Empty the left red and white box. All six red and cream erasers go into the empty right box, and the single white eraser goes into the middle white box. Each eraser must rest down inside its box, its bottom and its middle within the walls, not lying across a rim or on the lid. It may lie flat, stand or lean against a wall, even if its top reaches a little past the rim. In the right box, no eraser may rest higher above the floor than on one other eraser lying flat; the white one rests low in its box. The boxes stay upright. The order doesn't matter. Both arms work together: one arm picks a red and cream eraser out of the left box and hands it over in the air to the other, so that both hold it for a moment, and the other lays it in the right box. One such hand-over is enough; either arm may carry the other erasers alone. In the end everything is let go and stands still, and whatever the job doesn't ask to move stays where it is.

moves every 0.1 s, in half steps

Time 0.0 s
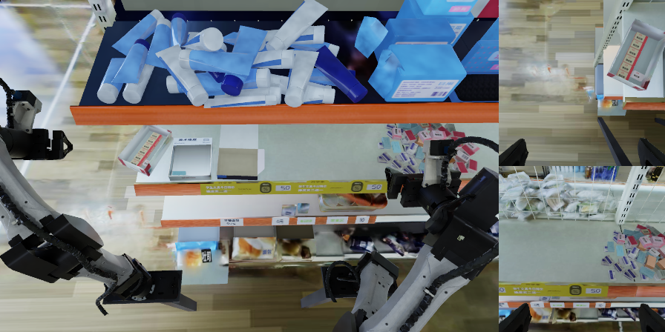C560 R593641330501551586600495502093 L383646345497588548600501504093

L500500514506490499488
L497502529514480498488
L507508539520472496481
L516504544526466495487
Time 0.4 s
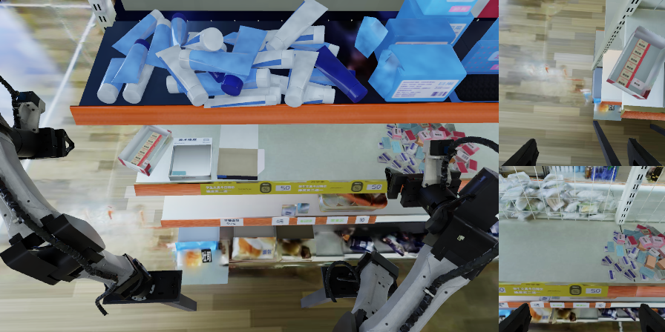C560 R593641330501551586600495502093 L384650348496587550599498512073

L524502545529466492482
L524504547531466490488
L522514550531468486481
L523520554530468482487
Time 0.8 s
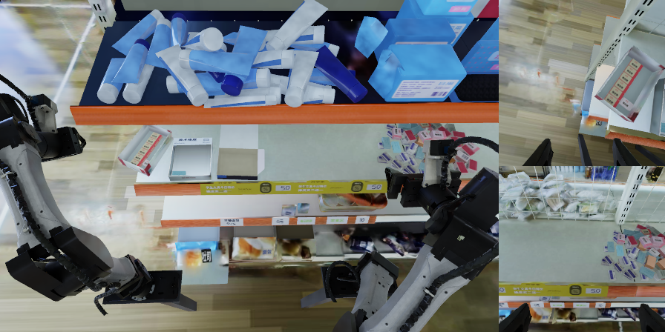C560 R593641330501551586600495502093 L390656354495582557596489524049

L527526553528468480481
L529526555528470478487
L531528553524470479493
L530528551522470479500
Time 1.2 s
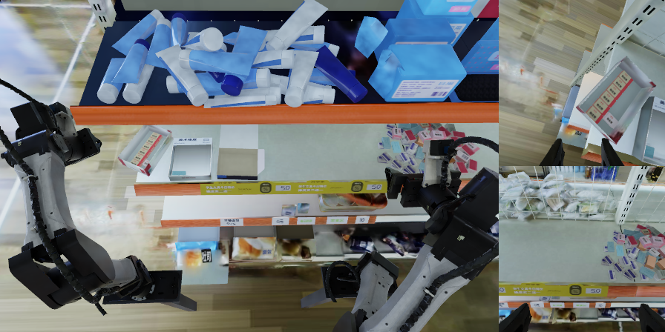C560 R593641330501551586600495502093 L397666361498579561590475535033

L530534549517468478500
L532536546513468478500
L531540542505466479500
L533544540500466480500
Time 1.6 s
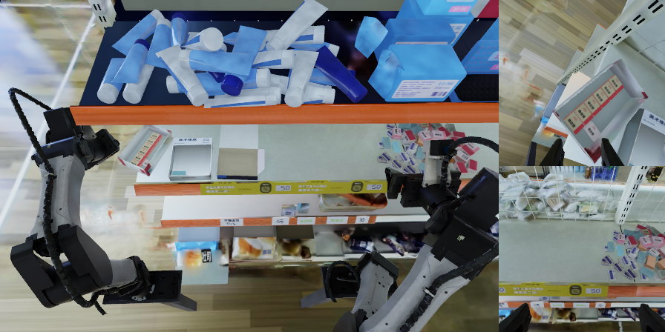C560 R593641330501551586600495502093 L405675366500578562582464545033

L533552538492464481500
L530560533485462480500
L531560520478460483500
L529558508474460483500
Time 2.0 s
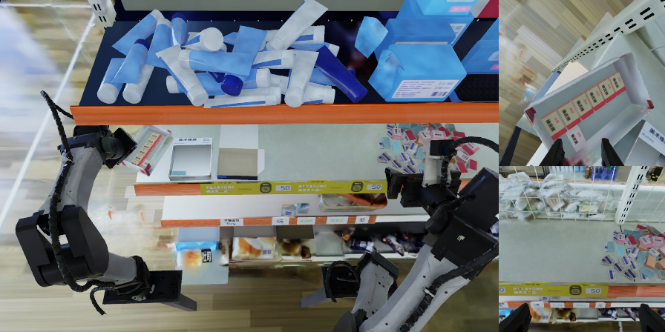C560 R593641330501551586600495502093 L413686370500585553571462560033

L516536502480468488500
L512526497479468491500
L509516495477468495500
L513516494477472495500
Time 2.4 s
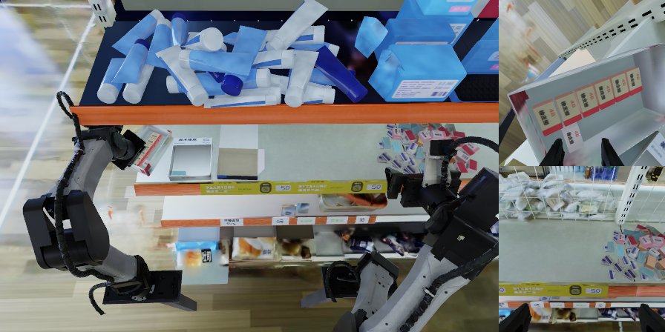C560 R593641330501551586600495502093 L416692370499590543560466573033

L515520488473474495500
L510518483473474495500
L508514483475476497500
L506510483478478499500
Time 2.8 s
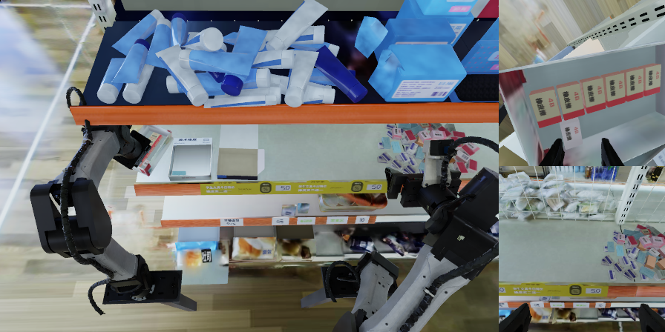C560 R593641330501551586600495502093 L419695369499595531551474582033

L505506489480480498500
L504504498480482500500
L504504503482484500500
L504502500484486502500
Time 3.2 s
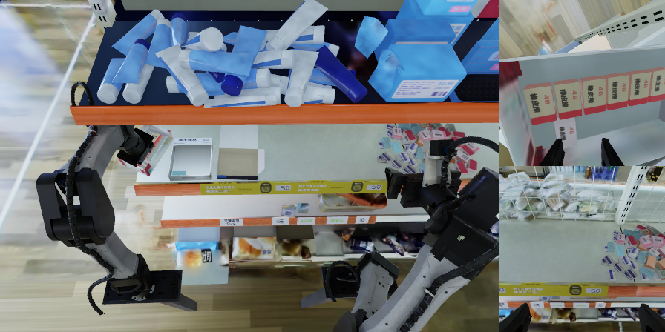C560 R593641330501551586600495502093 L421697371498597525545479587033

L501500492488490501500
L497498488492492503500
L495496491494496503500
L495496493495496505500
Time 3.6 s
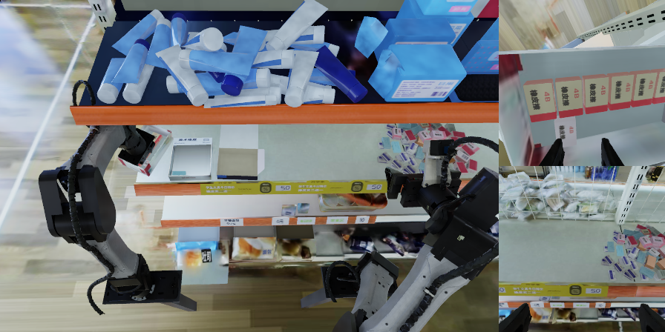C560 R593641330501551586600495502093 L421697370498598522542481589033

L495496495495498505500
L496496497
hold
hold
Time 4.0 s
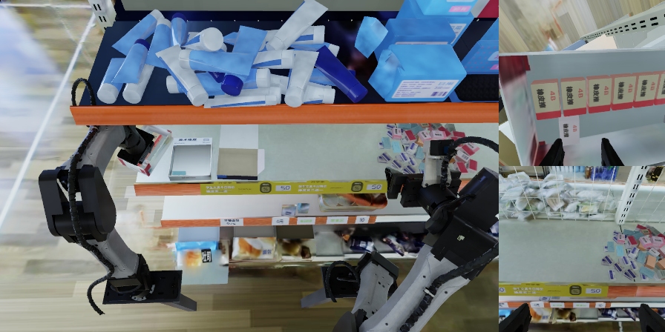C560 R593641330501551586600495502093 L420696370496598520542483589033

hold
hold
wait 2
L494502501500500496500
L490506497499502494500
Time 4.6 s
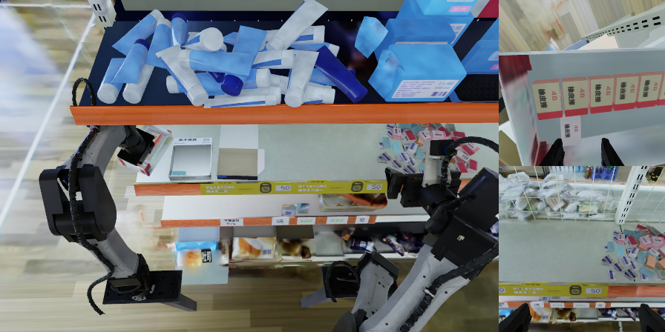C560 R593641330501551586600495502093 L420697370496598520542484589033

L489510493494500497500
L490512487490500499500
L494514485486500502500
L496512484484500502500
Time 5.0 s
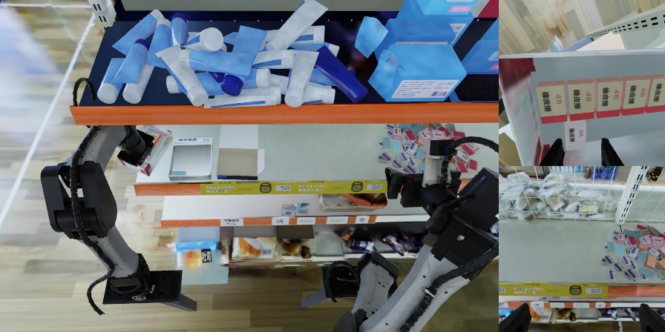C560 R593641330501551586600495502093 L420698369496599515541488590033

L496514484482500500500
L496518484480500498500
L496516484482500498500
L498516486484500498500
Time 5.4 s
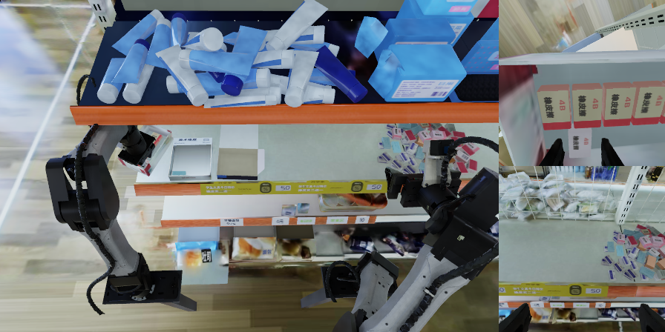C560 R593641330501551586600495502093 L420701368497600507541495591033

L499514488486500498500
L499514492487500496500
L496512497492498497500
L496508500496498497500
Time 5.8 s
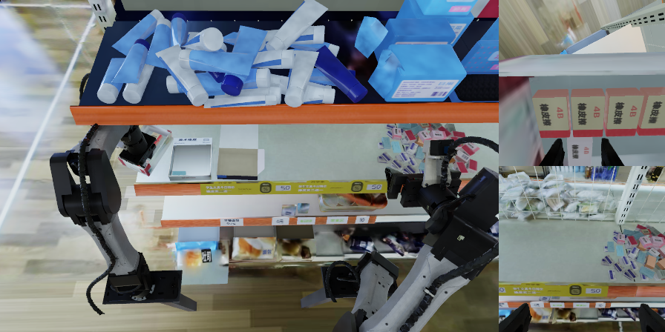C560 R593641330501551586600495502093 L419703369497600503541499591033

L498504500
L498502498
L499502494
L499502494
L499502494
L499502494
L499502494
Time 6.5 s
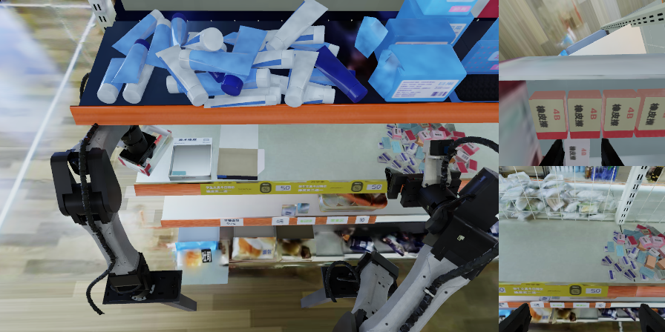C560 R593641330501551586600495502093 L420703369497600502541499591033

L498502496
L498502496
hold
hold
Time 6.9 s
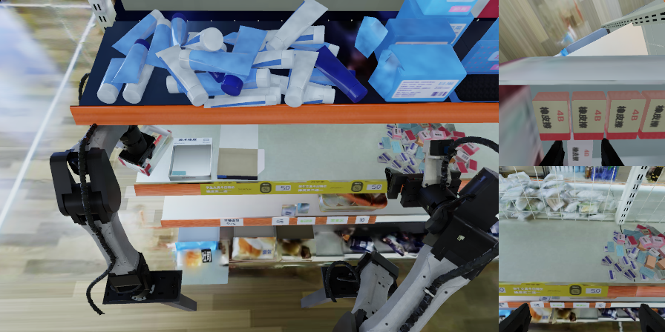C560 R593641330501551586600495502093 L419703369498600502541499591033

hold
hold
L500500500500502500475
L500500500500502500475
L500500500500502500488
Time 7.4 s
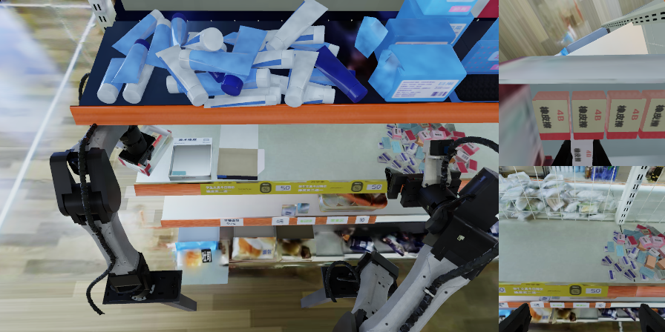C560 R593641330501551586600495502093 L419703369498600502541499591019

L500500500500500500490
L500500500500500500490
L500500500500500500490
L493488509511498505490
L488474518524498511490
L481458528538500515490
L476442535553502518490
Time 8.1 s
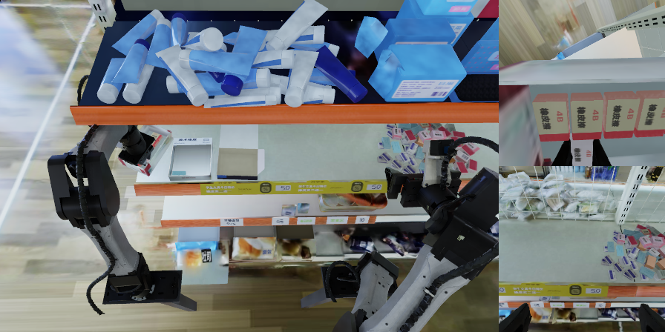C560 R593641330501551586600495502093 L419702369496600509541493591019

L479432541561506519490
L481430541565510518490
L489430538562512514490
L496426533560514511490
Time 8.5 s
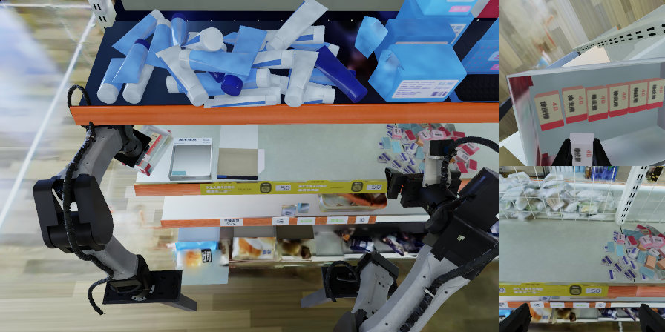C560 R593641330501551586600495502093 L417694371492594533546474585019

L510416535559516507490
L523408536557518505490
L549420534549522502490
L570436532538526501490
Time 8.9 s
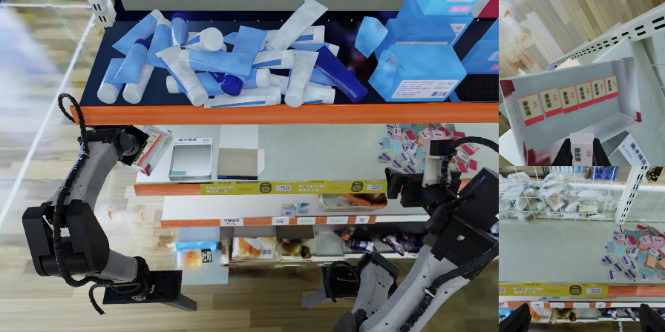C560 R593641330501551586600495502093 L420685373494584553553458574019

L592464525524530501490
L599482518514530500490
L580488512512524501490
L575502505502522502490
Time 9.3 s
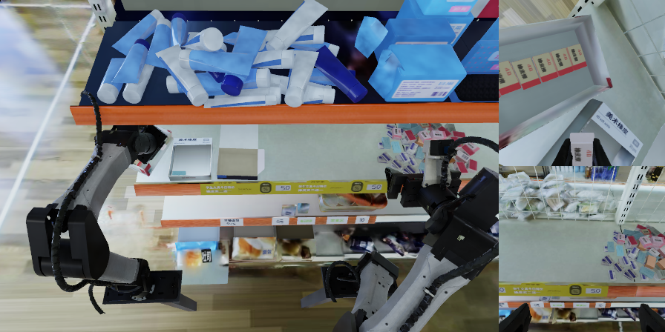C560 R593641330501551586600495502093 L434683374502583556563455564019

L575516501494522503490
L574524497488520503490
L574528497485522506490
L572522497485522506490
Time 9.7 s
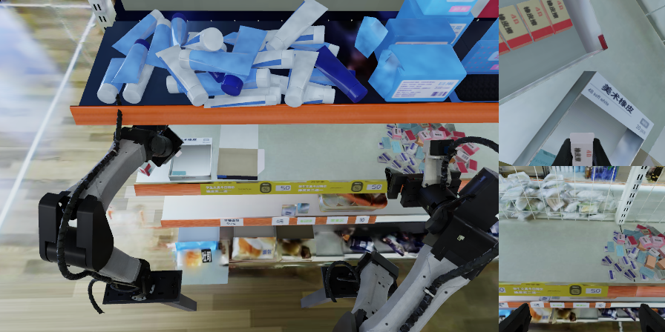C560 R593641330501551586600495502093 L446690372507588546571463560019

L555512501489518505490
L548516498489518505490
L540516499489518505490
L542514499491518505490
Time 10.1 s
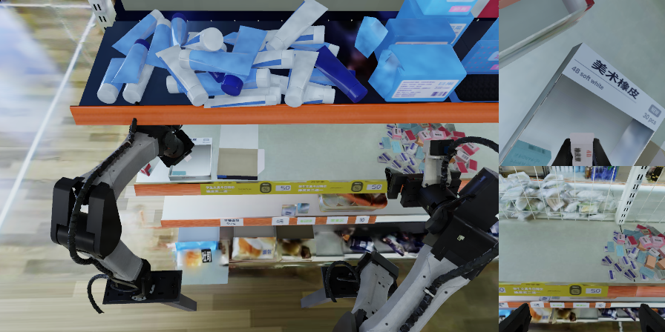C560 R593641330501551586600495502093 L452694371508593537577471557019

L538516499491516505490
L530512498493514505490
L524510501494512503490
L523506503496512502490
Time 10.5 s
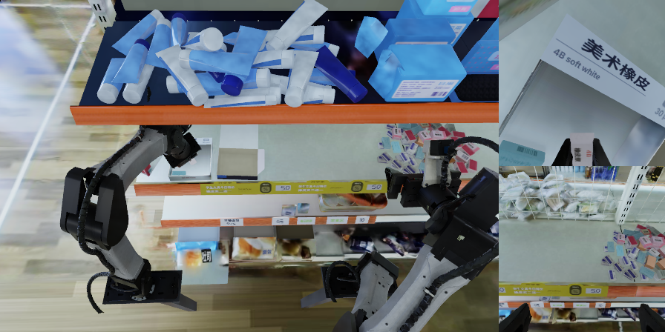C560 R593641330501551586600495502093 L455698370507595529581477554019

L519506506498510500490
L517506508500510500490
L515504508500508500490
L516500512504506500490
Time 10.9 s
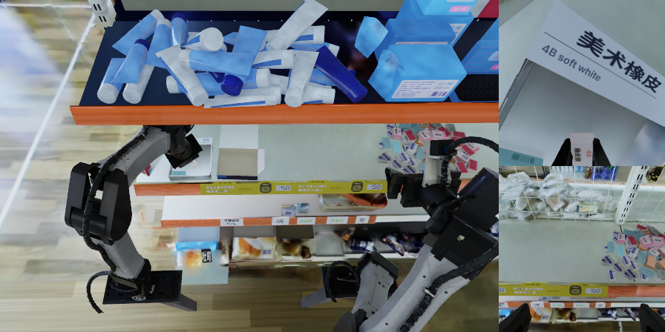C560 R593641330501551586600495502093 L456701370507596526583480553019

L514496516506504499490
L514492514508504499490
L514492514508504499490
L514490512508504499490
L514490512508504499490
L514490512506504499490
L514490512508504499490
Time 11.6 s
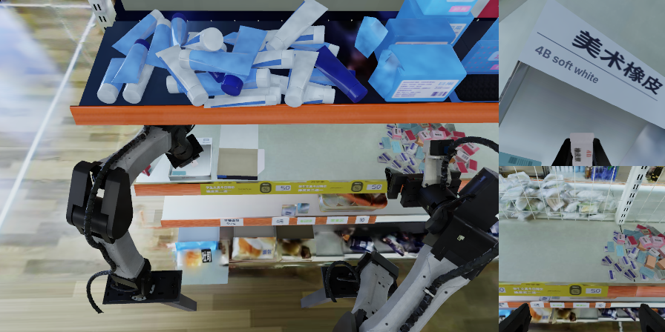C560 R593641330501551586600495502093 L457701371507596526583480552019

L512492513506502499490
L507494507
L503496506
L500498504
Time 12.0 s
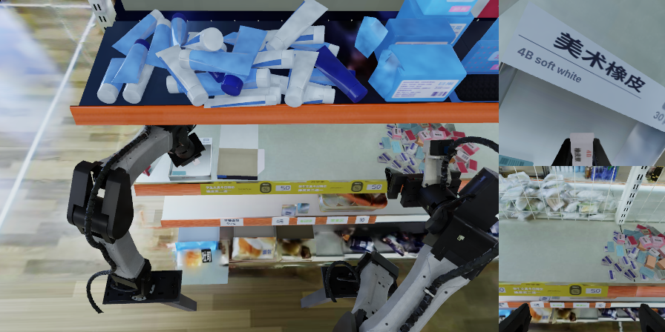C560 R593641330501551586600495502093 L458700372508596527584479550019

hold
hold
hold
hold
L498498500500500500516
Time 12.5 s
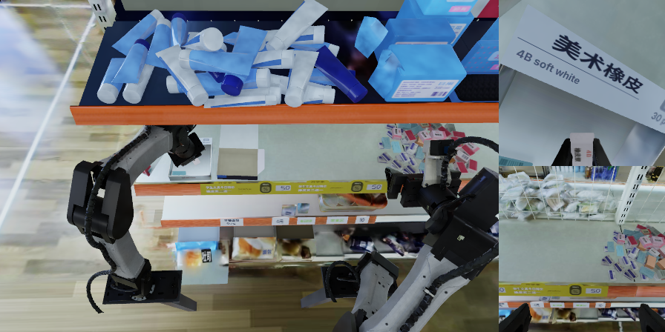C560 R593641330501551586600495502093 L458700372508596528584479550020

L498496500500500500516
L498488500504504501512
L498482500506506503500
L493466505515516506500
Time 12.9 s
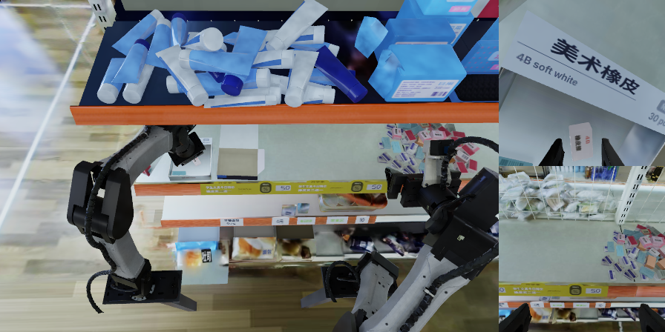C560 R593641330501551586600495502093 L458700372507596529585479549034

L487450512521526507500
L474436521531532510500
L463430529538536511500
L449436530538536513500
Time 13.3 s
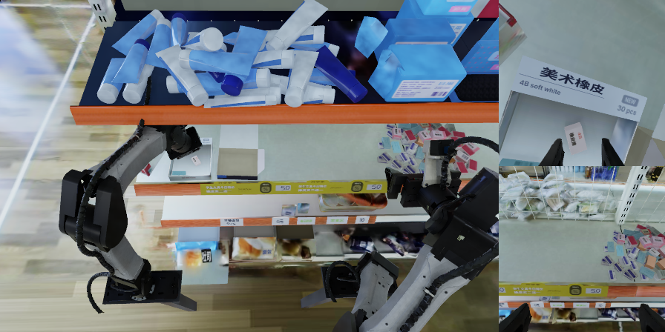C560 R593641330501551586600495502093 L456691376509591541591476533034

L441446531536536514500
L439456530534536516500
L441460529532538514500
L443466529530538514500
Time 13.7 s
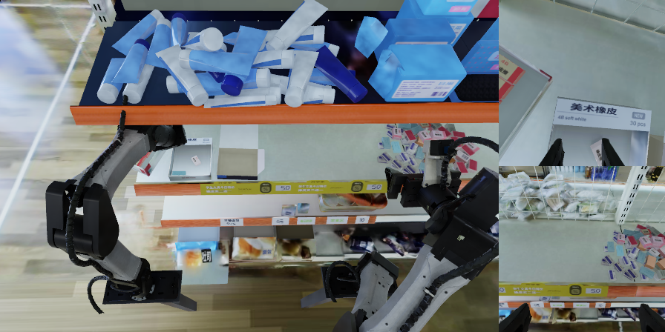C560 R593641330501551586600495502093 L445686381509584553597480516034

L445470531528538513500
L445480531522538513514
L445488531518538514514
L448500533514538516508
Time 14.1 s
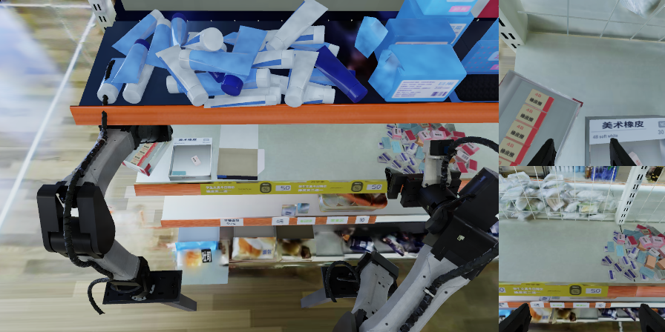C560 R593641330501551586600495502093 L435684386510581558599486501047

L448510539510538517500
L455522540506538517500
L460526537504538516500
L477516525503530512500
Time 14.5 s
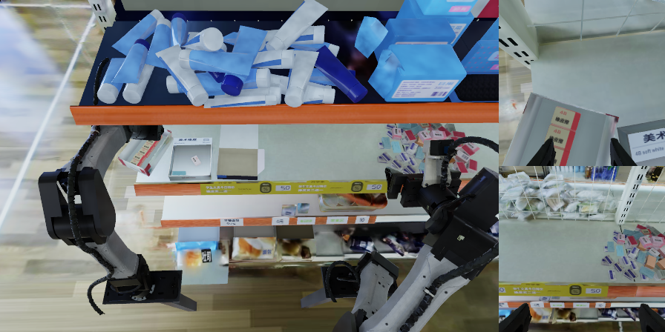C560 R593641330501551586600495502093 L426689391511582556599495487048

L484518518503530510500
L490518513501528510500
L488524514501526508500
L489520509501520506500
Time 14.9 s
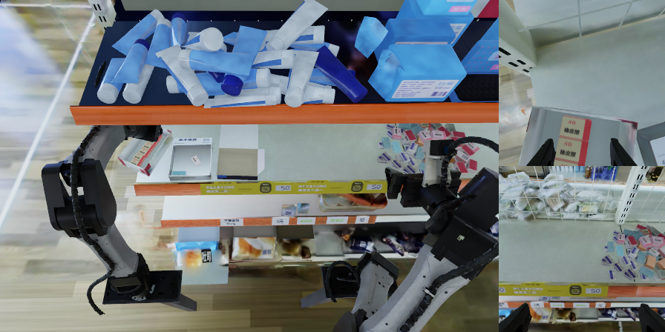C560 R593641330501551586600495502093 L424693393513583554597501475048

L491518505500518502500
L493512507500514502500
L493512507500514500500
L495516507500512500500
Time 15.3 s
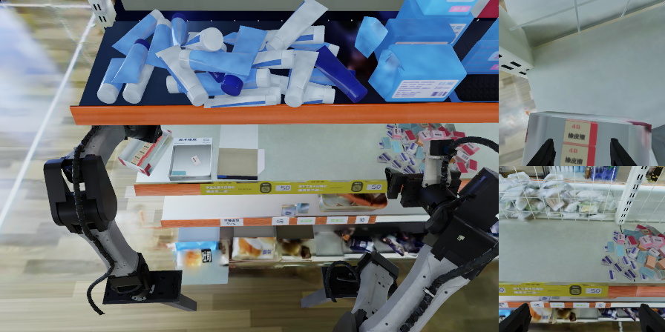C560 R593641330501551586600495502093 L423696394513584552595504470048

L494516503498512500500
L494516503498512500500
L494510503500510498500
L496506500500506498500
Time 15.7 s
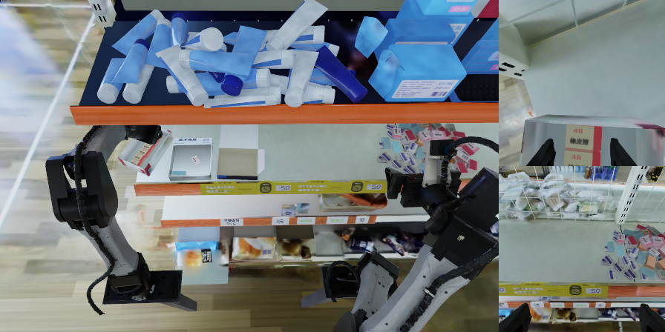C560 R593641330501551586600495502093 L423698394514585551594505466048

L498502498501504496500
hold
hold
L502496504505504495500
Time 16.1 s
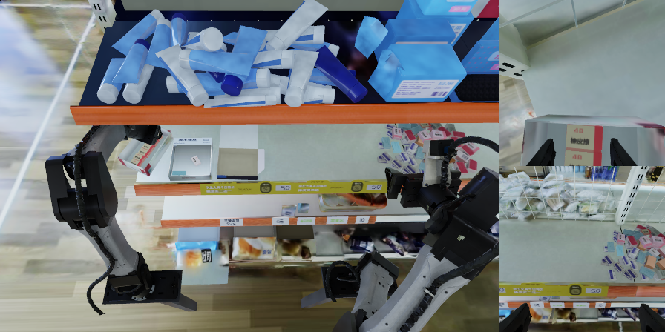C560 R593641330501551586600495502093 L422698394514585551594505465048

L507492507509504495500
L508498501504504498500
L507504489496502499500
L508510483488502499500
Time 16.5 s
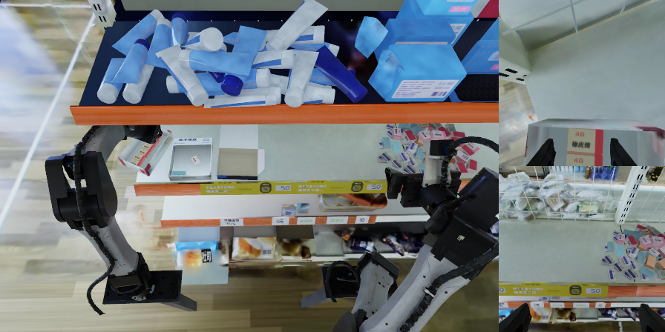C560 R593641330501551586600495502093 L423697395515584552593505465048

L507512479484502502500
L505514489482502504500
L504516500485502506500
L506516499487502506500
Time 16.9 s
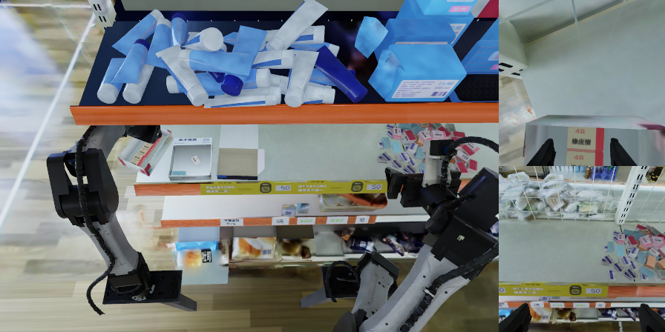C560 R593641330501551586600495502093 L422699395514587547593504464048

L508520497489502505500
L507520495490502503500
L508518497492502503500
L508514503
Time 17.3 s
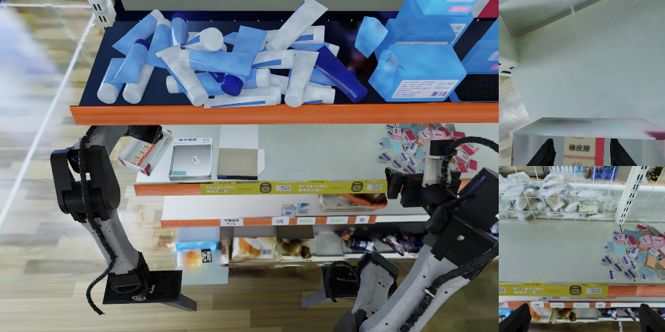C560 R593641330501551586600495502093 L423701395513589543593504464048

L509510507
L507506509
L506504503
L506504499
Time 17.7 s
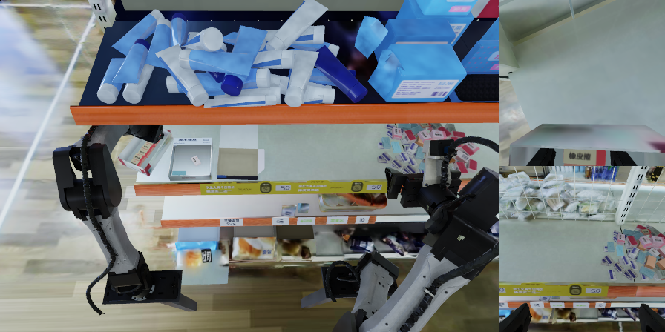C560 R593641330501551586600495502093 L423702396513590543593504464048

L506504497
L506502497
L506504497
L506502499
L504502500
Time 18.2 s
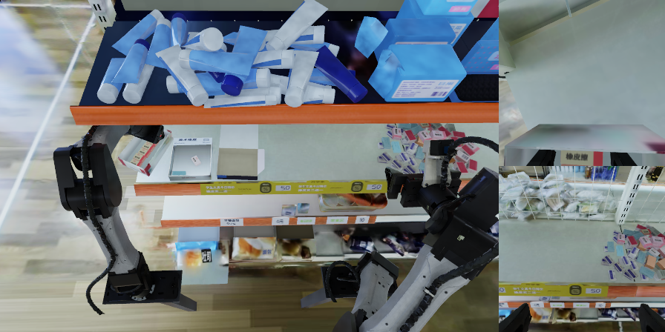C560 R593641330501551586600495502093 L423702396513590542593504463048

hold
hold
hold
R500500500500500500488 L500500500502500500464
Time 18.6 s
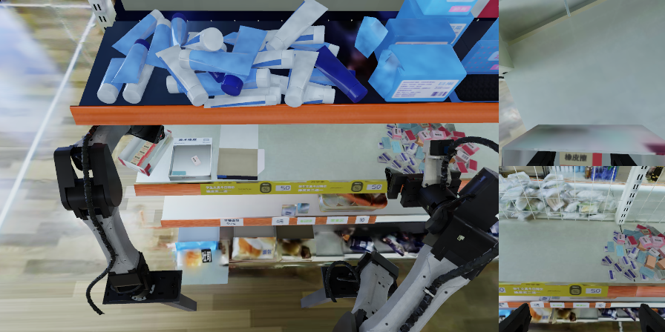C560 R593641330501551586600495502091 L424702396513590542593504463041

R500500500500500500488 L500500500502500500464
R500500500500500500493 L500500500502498500479
L500500500502500500479
L500500500502500500479
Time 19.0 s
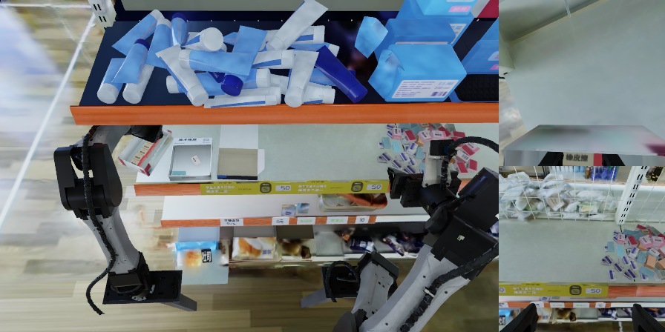C560 R593641330501551586600495502082 L423702396513590542593504463034

hold
R493510507500496502500 L501492496
R486522516500490504500 L501482494504500498490
R473540526499484508488 L501462494512500499490
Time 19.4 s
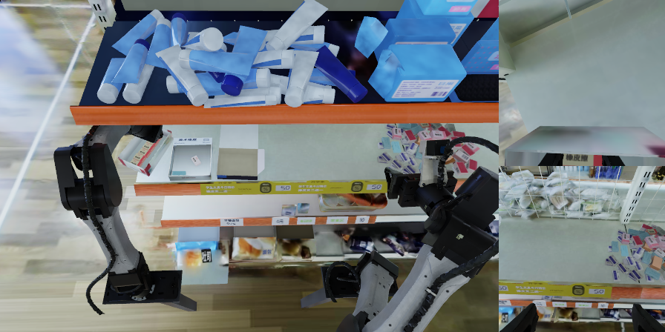C560 R591644332496552585600497506079 L423702396513590543593505463034

R465550530499480512488 L501442492520500500490
R458552535500478514482 L505420491530502500490
R455548540500478514487 L508404501540504499490
R460532537501482512493 L509412507538504499490
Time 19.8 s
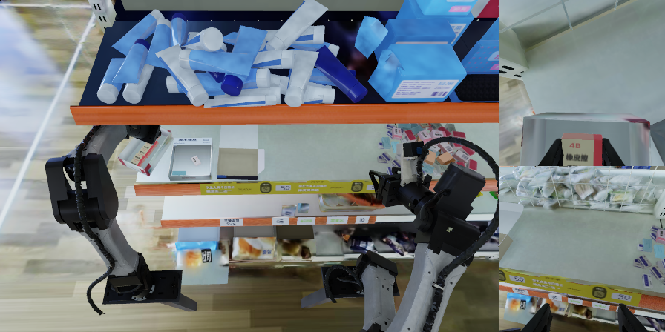C560 R583654336479554581597506521058 L424694393512585552593509464034

R459528541499482512487 L517418506538508499490
R455530546498480514488 L524424501536510498490
R454536548494480517494 L530428494534512498490
R448532549494478517488 L539424493536514498490
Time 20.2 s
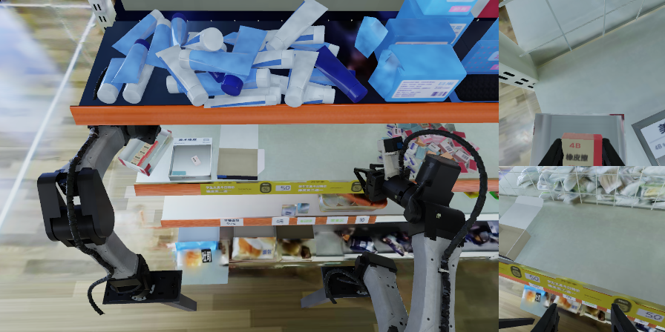C560 R575661342465556575593514533043 L427687392514577563592514462034

R440524550494478519488 L545426492536516500490
R430520551496476519494 L551430490534516500490
R423516546495474521500 L557434489534518500490
R421512544495474521500 L563436486534520498490
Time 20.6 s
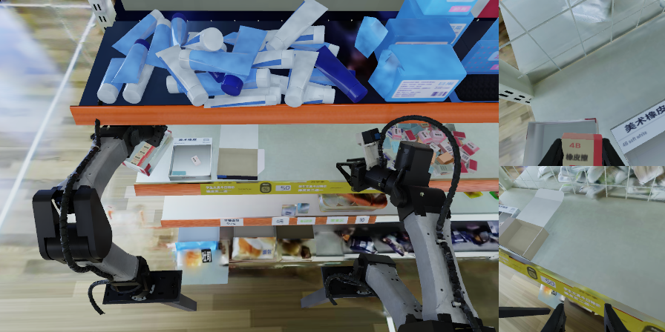C560 R564667349450558565586524545035 L435680389519568571588519457034

R420506540495474523500 L565440484534520498490
R416502535493474523500 L568444482532520498490
R413496531495474523500 L572448479532520498490
R407488530495474523500 L574450479532520498490
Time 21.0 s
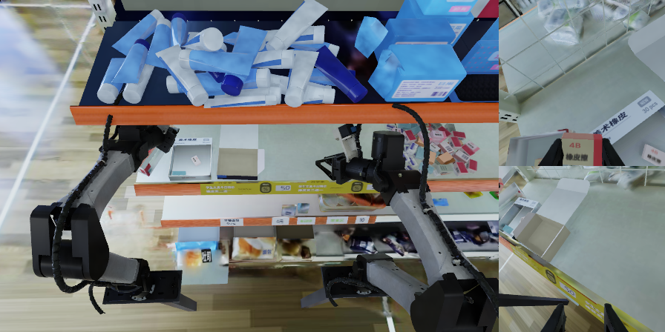C560 R551673354436558551576537553035 L446677384527560575584524451034

R435478526500482518500 L551456488526514497490
R435470526500482518500 L551458488526512499490
R427468525500480520500 L558462483526514499490
R413474527496476521500 L573466473526516499490
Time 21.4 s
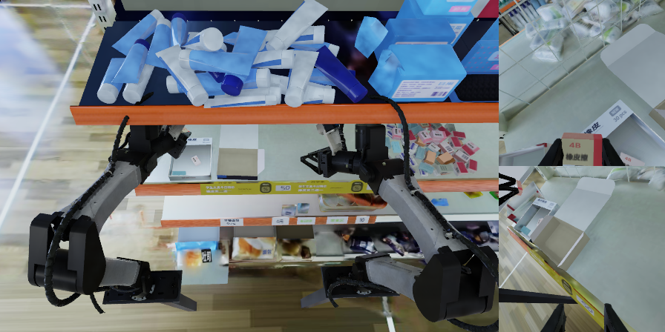C560 R541673358428555542568544559035 L456676380535554577579528445034

R404476524495474521500 L577464472528516499490
R406472526495474521500 L573462475528514499490
R410466525496476521500 L570464477528512499490
R410466525495476521500 L570464477528510499490
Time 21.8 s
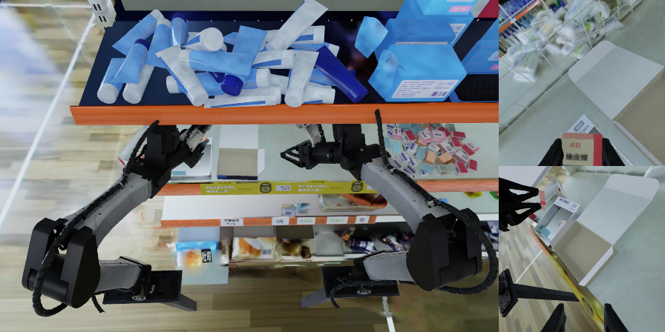C560 R526673361419551529556553564035 L470676374543548576572533439034

R410466523495476521500 L572466477528510497490
R416468520494476519500 L566466480528510497490
R422470520492476519500 L560466482528508495490
R430472519492476517500 L551466486526506495490
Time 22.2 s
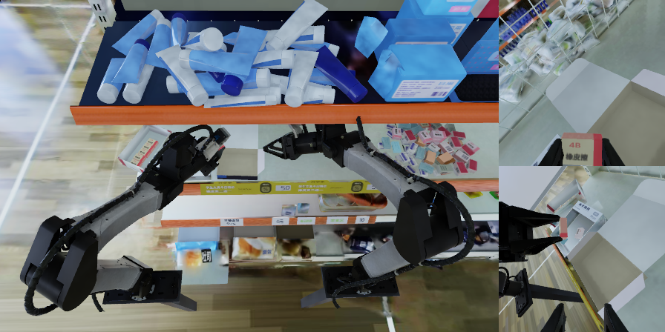C560 R514671365413546517545560567035 L482676368550542576566538435034

R438476518494478517500 L545468488524504495490
R449480510494482513500 L535470494520502496490
R458482505493484511500 L528478497518502496490
R465482506495486511500 L522484499514500498490
